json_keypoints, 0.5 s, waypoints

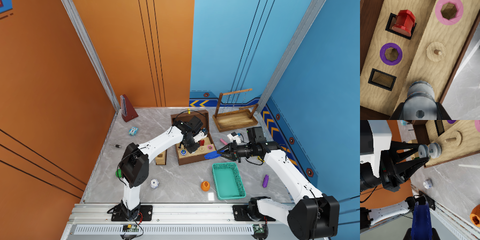R 228 -137 207, 15 88 -46, -17 -44 -88, 19. L 302 -7 130, 16 -26 -95, -84 -54 0, 33. Camera -127 59 879, 65 1 -76, 0 -100 -1
{"right": {"points": [210.6, -242.1, 261.7, 231.5, -128.6, 223.7, 224.9, -145.5, 189.3]}, "left": {"points": [282.9, 23.7, 244.9, 279.9, -21.3, 130.6, 324.2, 7.2, 130.3]}}

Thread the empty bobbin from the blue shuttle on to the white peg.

{"right": {"points": [212.3, -241.3, 261.6, 231.0, -131.8, 215.0, 227.7, -140.6, 197.4]}, "left": {"points": [281.7, 20.2, 242.5, 293.7, -16.5, 128.5, 310.5, -5.7, 128.5]}}
